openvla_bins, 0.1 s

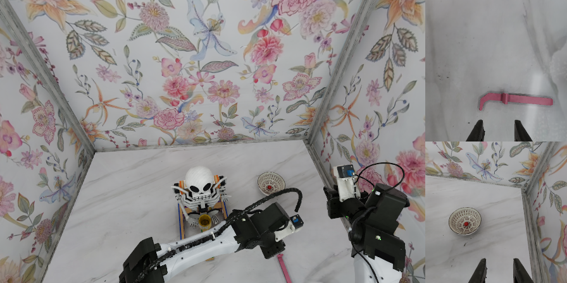R 358 144 669, -3 -31 95, 98 -18 -3, 26. L 211 325 719, 58 46 68, 29 66 -69, 31. Camera 866, -2 -70 -72

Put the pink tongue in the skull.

128 128 128 128 128 128 73 128 133 129 127 128 132 88
